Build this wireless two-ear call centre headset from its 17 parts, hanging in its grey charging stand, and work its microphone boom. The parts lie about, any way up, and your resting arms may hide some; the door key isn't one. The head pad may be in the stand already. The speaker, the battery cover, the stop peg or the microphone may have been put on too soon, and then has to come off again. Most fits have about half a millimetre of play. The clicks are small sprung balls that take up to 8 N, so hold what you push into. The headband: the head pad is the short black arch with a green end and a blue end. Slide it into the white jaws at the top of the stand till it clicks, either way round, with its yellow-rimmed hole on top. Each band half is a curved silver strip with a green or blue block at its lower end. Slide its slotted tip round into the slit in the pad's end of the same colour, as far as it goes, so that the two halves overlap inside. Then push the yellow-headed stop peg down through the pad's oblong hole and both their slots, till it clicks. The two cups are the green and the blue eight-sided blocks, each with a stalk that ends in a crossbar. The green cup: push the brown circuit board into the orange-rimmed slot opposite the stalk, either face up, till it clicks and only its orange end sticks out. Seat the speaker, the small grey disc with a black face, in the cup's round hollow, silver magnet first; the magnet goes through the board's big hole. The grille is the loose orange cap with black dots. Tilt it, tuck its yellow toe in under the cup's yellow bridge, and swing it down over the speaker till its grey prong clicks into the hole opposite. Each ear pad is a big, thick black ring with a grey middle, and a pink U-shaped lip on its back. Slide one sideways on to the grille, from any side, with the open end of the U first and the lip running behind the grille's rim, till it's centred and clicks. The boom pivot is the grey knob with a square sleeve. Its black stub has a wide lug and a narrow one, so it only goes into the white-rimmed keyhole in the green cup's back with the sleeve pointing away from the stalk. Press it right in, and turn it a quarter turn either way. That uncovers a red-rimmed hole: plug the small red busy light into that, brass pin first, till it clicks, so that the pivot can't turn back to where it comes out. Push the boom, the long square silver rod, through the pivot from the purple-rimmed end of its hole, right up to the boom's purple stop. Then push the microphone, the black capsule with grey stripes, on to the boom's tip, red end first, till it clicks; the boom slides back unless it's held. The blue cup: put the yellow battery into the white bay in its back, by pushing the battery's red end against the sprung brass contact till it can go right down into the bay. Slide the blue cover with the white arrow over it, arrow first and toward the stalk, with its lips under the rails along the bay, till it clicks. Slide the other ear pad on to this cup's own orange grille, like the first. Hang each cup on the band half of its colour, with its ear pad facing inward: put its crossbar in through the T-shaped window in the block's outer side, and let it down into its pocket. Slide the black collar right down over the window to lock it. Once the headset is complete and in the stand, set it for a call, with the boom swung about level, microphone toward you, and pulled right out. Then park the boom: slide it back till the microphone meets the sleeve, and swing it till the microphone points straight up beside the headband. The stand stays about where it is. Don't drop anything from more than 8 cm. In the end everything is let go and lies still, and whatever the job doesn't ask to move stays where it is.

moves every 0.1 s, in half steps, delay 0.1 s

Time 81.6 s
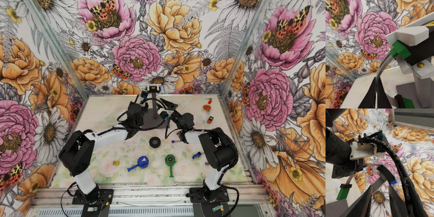C550 R500648388428466560562429535035 L467651402489500599590543510005

L510496502500502510495
L508498504501502507495
L508498504
L505500503
L505500503
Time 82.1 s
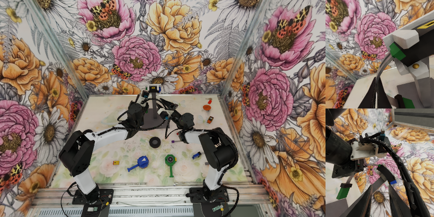C550 R500648388428466560562429535035 L467651401489500599589545510005

L505500503
L505500503
L505500503
L505500503
L505502503
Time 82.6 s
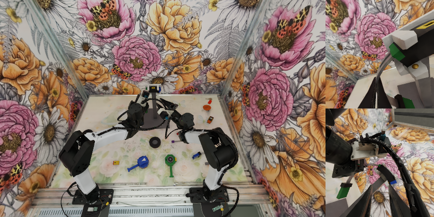C550 R500648388428466560562429535035 L467651402489500599588547510005

L503502503
L503502503
L503502503
hold
hold
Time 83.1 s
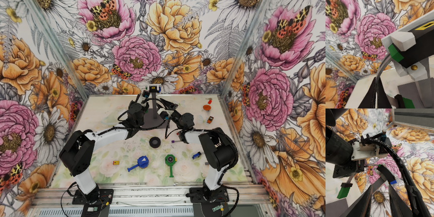C550 R500648388428466560562429535035 L468650402489500599588547510005

hold
hold
L520488496503508503495
L541474490507516505495
L539476491507516505495
L531480493505514503495
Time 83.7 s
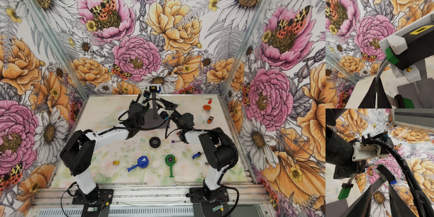C550 R500648388428466560562429535035 L469650402490499600587548509005

L531480493506514501495
L531482493504514499495
L534478491505514503495
L536474491505514506495
L538470493505514509495
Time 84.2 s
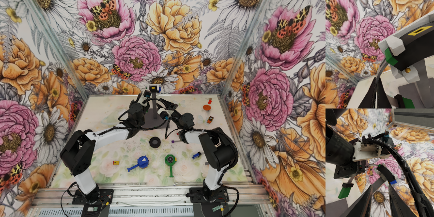C550 R500648388428466560562429535035 L469649402490499600586550509005

L539470491504514512495
L539470491504514512495
L538470490506512513495
L538470490504512515495
L539470491504512515495
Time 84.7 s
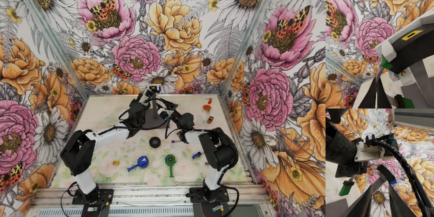C550 R500648388428466560562429535035 L470648402491498600581557509005

L539470491503512513495
L539472491504512512495
L539472491504512512495
L539472491504512512495
L536474491503512507495
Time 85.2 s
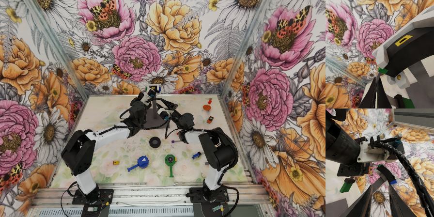C550 R500648388428466560562429535035 L472646402490498599576565509005

L534478491504514505495
L532480492503514500495
L532480492504514499495
L531480490504514499495
L529482492503514497495
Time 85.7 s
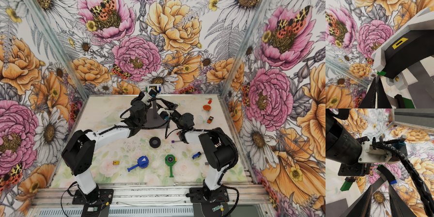C550 R500648388428466560562429535035 L472646402490498599574567509005

L529482492505514496495
L529482492505512496495
L487508500495494504495
L448532509488476510495
L452530508489478509521
L457526507489480509521
L465524505491484508516
L468528505491486508500
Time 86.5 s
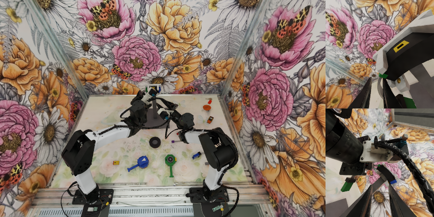C550 R500648388428466560562429535035 L472644402489497599574567510024

L466536502494490479500
L463540502499492452500
L457552501499494439500
L452564501498496437500
L450576499492494452500
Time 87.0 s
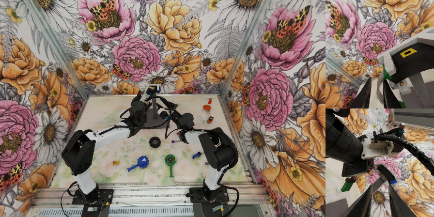C550 R500648388428466560562429535035 L472645402492496600589545509024

L446578500489492465500
L446562503491488479500
L450554502490488490500
L457544501489488499500
L463542502488490502500
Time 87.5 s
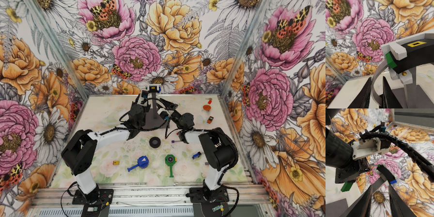C550 R500648388428466560562429535035 L471649401494496600596528507024

L463542502488490504500
L463542502488490507500
L463542502488490507500
L463542502488490507500
L463542502488490507500
L463542502488490507500
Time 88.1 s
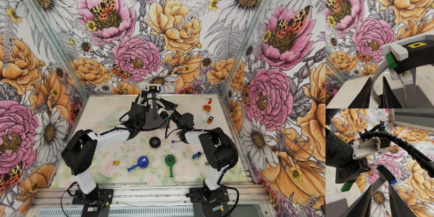C550 R500648388428466560562429535035 L471650401494497600596528507024

L466540502488490507500
L472526500491490505500
L482512499495492504500
L487502497498494501500
L490498498
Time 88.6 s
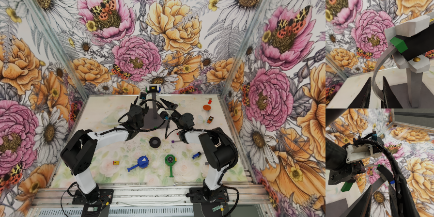C550 R500648388428466560562429535035 L468655402492501600595530507024

L492498499
L494500499
hold
hold
hold
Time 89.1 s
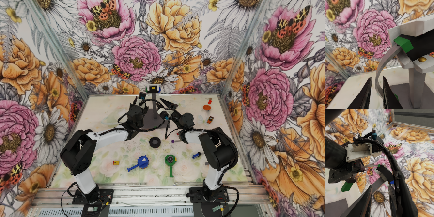C550 R500648388428466560562429535035 L467654401490501600595530509024

L501500502500500500475
L501500502500500500475
L501500502500500500491
hold
hold
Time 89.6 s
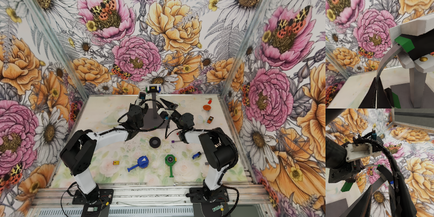C550 R500648388428466560562429535035 L467654401490501599595531509004

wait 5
L520488496503510500496
L539478494506518498496
L538478493506516498496
L535478495506516498496
L530478496506514498496
L530478496506516498496
L530478496506514498496
L535474495507516502496
L537468495506516508496
L537464495507516512496
L539462494507516515496
L539460494505516516496
L541460493507514518496
L541460493507514518496
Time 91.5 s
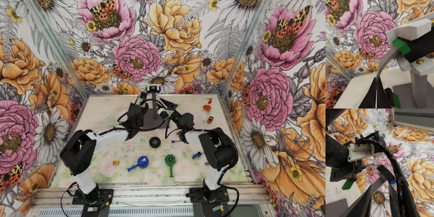C550 R500648388428466560562429535035 L467653402490500600592538509004

L541460493507514518496
L541460493505514516496
L541460493505512516496
L542462492504512517496
L542462492505512516496
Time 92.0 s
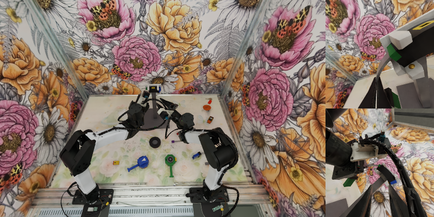C550 R500648388428466560562429535035 L469650402491499600587548509004

L541462493505512516496
L541464493505512516496
L541462493505512516496
L541464493505512516496
L541466493507512515496
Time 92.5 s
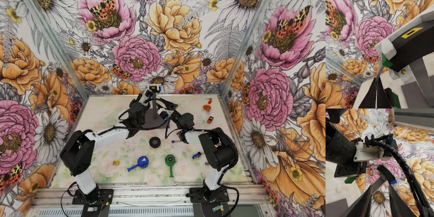C550 R500648388428466560562429535035 L470648402491499600581558508004

L541466493506512513496
L538470493506512508496
L536474494505510503496
L533476494507510499496
L533476494507510497496
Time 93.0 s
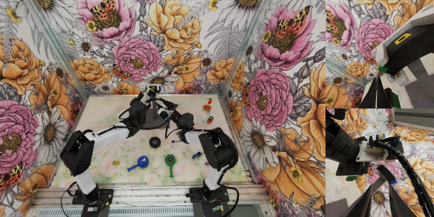C550 R500648388428466560562429535035 L471647402491499600576564507004

L531478493507510497496
L531478493506510495496
L531480493508510494496
L529480495508510494496
L526482494507510492496
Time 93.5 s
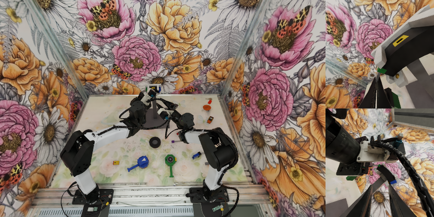C550 R500648388428466560562429535035 L472646402491499600575566507004

L526482494507510492496
L483510504498490501496
L438538512489470512496
L444534510489474512514
L449532510489476509514
L461528509491482508511
L465528508492484506500
R513536503464502503500 L476524483495492497500
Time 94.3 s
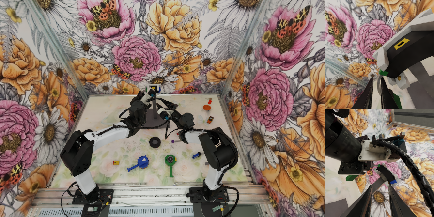C550 R500648388428466560562429535035 L472645402491498600575566508017

R525572505427504508500 L489518458499498486500
R548592489400510514500 L499522439500518462500
R564598474389516518500 L500524430500534443500
R574600464387524522500 L494534438495548430500
R577602458385528523500 L491540448490554424500
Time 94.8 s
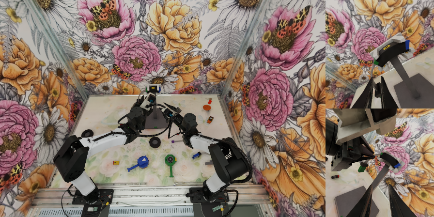C550 R509657381434494575570461560035 L479646388516496599590542487017

R579604454386534525500 L489546452482556424520
R581608450388536527500 L485550456475558425520
R581608447391542527500 L485550453469558427511
R578606444392544528500 L485550450463560429500
R577596443396548530500 L487548449457562434500
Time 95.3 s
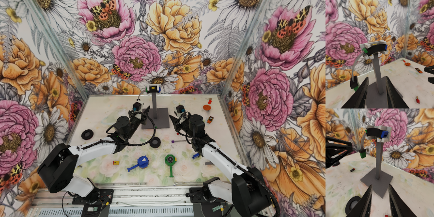C550 R521667371447528580584505554035 L480651378550493586586501450036

R574576442404552531500 L486550447452562438500
R572560442410556532500 L483552447446562443500
R570554441414558531500 L482554443440562448500
R570554441416560530500 L480556444435562455500
R571552438417562528500 L480558444432562460500
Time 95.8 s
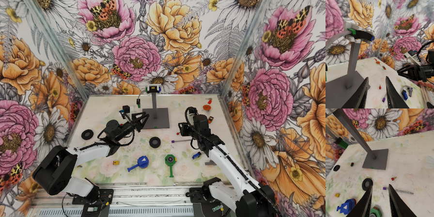C550 R534675360464560571591540511035 L479655368580490559550456425036

R568550437419564527500 L480566447425560468500
R566548439421566526500 L480576450419560476500
R563552438422568522500 L479580455418556484500
R562554437424570520500 L477578462420550490500
R562552437424572518500 L476572473428540497500
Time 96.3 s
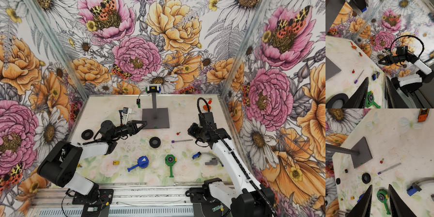C550 R545680351479584550577546455035 L479663358597492524509422438036

R563546438427574515500 L475562482436530500500
R563544438428576512500 L476548496450516502500
R562542437428576509500 L479538509463506502500
R562542440430574505500 L479530519474496503500
R562542442433572503500 L479528528481488502500
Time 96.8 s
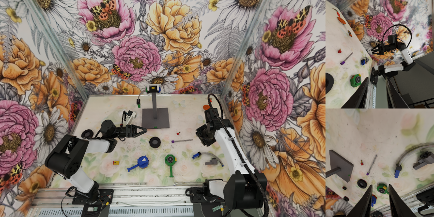C550 R557686344488597520541523412035 L479669353600496503498409458036

R554540456444560501500 L477524529486484501500
R549536468455550498500 L478524530486482501500
R531538472466532499500 L478524530487480503500
R519540472474518500500 L478524530487480503500
R507530474482508499500 L482524525488482502500
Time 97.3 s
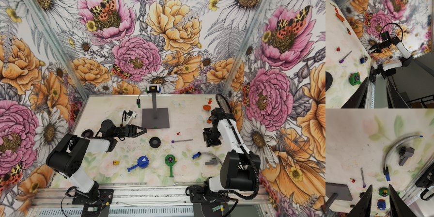C550 R564692342490600501513502401035 L477669354600496504498409459036

R503524475484504500500 L488522517488486502500
R502518477484504500500 L495520509491492502500
R501516479487502500500 L498512507494494502500
R501516479487502500500 L498506504
R501516479487502500500
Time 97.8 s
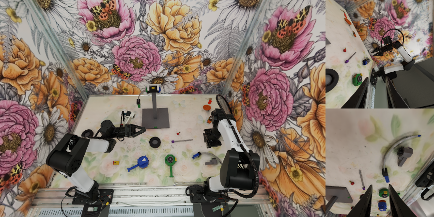C550 R564694341490600499511500401035 L476672357599497511501407464036

R501514482487502500500
R501508486490502500500 L500496497
R501502489493500501500 L500496497
R500500490 L500496497
R499500493 L500496497
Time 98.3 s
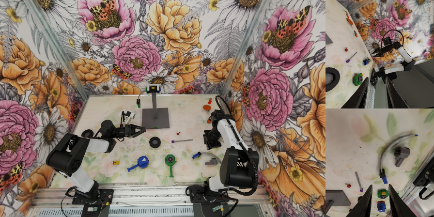C550 R565695339490599494510495401035 L476672357599498511502407464036

L500496497
L500496497
L500496497
L500496497
L500496497
L500496497
L500496497
L500496497
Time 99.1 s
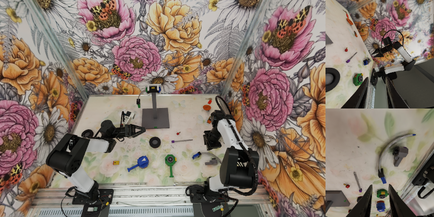C550 R565695339490599493510494401035 L476672357599497511502407464036

hold
hold
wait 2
R502524519509502498500
R503550536517504496500
R503548539519504498500
